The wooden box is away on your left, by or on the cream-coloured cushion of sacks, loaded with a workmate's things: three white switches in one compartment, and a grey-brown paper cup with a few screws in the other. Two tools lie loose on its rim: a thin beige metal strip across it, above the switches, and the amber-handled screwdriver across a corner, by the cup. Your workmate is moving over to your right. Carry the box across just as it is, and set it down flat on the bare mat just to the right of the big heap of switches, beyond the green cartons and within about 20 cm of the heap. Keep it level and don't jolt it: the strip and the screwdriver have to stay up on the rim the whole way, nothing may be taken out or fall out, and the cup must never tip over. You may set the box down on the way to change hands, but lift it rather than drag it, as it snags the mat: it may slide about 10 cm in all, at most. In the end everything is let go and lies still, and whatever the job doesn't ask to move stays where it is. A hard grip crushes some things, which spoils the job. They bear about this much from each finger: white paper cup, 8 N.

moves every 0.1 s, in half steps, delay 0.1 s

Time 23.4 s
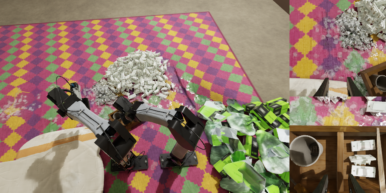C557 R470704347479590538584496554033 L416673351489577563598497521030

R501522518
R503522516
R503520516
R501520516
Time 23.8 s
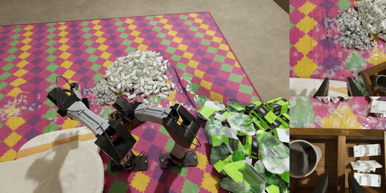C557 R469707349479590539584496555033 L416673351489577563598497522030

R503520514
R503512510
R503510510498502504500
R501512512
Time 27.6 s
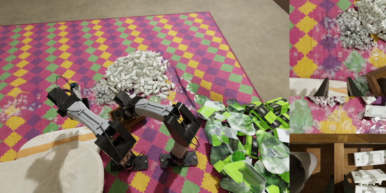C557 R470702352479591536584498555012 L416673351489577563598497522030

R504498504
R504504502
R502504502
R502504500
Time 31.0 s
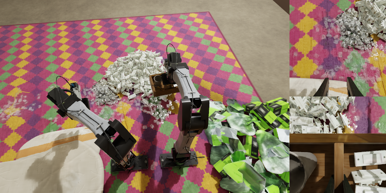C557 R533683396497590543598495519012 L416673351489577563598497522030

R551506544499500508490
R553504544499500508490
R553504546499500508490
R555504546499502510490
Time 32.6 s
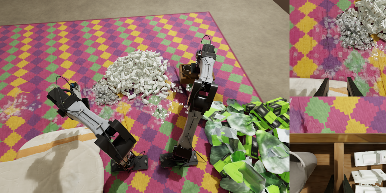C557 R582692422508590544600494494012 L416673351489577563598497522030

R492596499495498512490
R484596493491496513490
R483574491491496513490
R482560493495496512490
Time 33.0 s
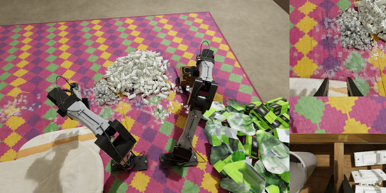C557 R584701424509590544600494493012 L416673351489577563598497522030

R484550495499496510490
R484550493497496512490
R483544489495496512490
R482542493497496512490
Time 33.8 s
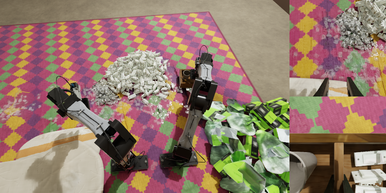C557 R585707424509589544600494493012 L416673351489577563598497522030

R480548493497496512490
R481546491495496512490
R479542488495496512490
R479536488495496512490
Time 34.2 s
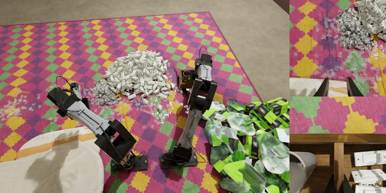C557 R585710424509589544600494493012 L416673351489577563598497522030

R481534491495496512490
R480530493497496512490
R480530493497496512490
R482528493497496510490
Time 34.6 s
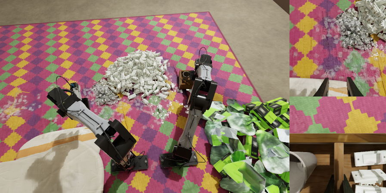C557 R584711424508590544600494493012 L416673351489577563598497522030

R486520495497496508490
R490514495
R492512495
R494512496
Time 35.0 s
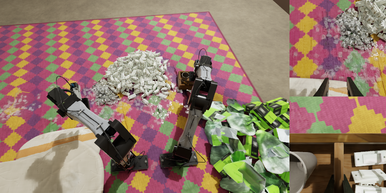C557 R583712423504590544600498494012 L416673351489577563598497522030

R494510496
R496510496
R496510496
R496510496
R496510496
R496510496
R496510496
R496510498
R496510496
R498508496
R498508496
R498508498
R498510498
R498502498498500500520
R500496500500500500520
R502490500500500500515
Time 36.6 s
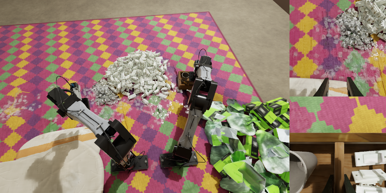C557 R582713423503590544600499495030 L416673351489577563598497522030

R506484502
R508468499502504496500
R509452493504504494500
R509426483506504494500
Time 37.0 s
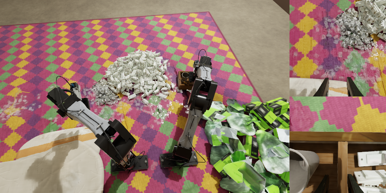C557 R582713423502590544600500496030 L416673351489577563598497522030

R508400470506504494500
R511366463509504493500
R513350457511504493500
R512356451508504495540
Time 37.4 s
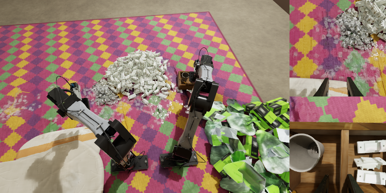C557 R580705417501591541600500496030 L416673351489577563598497522030

R512368451506504494540
R512400469508504495540
R517422491511504493523
R516438501511504493511
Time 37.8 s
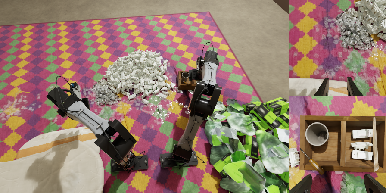C557 R580694410500592540600501497087 L416673351489577563598497522030

R516442501511506493500
R518442503511506491500
R518442503511506491500
R516446503511506493500
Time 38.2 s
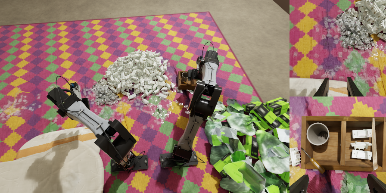C557 R580692410500591541600501497092 L416673351489577563598497522030

R514458501507506492500
R510480499502504496500
R506500498
R504508498
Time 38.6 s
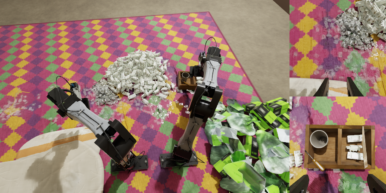C557 R581685411503589545600498496092 L416673351489577563598497522030

R502508500
R500508500
R500506502
R500506502
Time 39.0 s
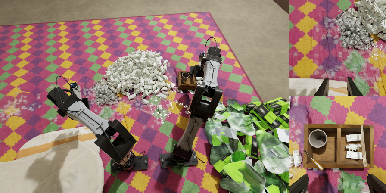C557 R582685410504589545600498495092 L416673351489577563598497522030

R500506502
R500508500
R500508500
R498510500
R500508500
R500508500
R500508500
R500508500
R500508500
R500508500
R500506500
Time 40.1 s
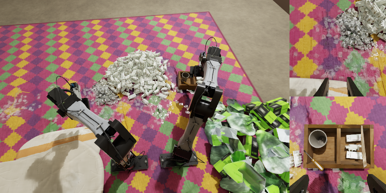C557 R582685410504589545600498495092 L416673351489577563598497522030

hold
hold
hold
hold
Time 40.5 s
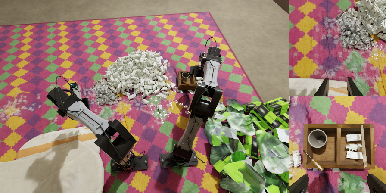C557 R582686410504590544600499495092 L416673351489577563598497522030

done
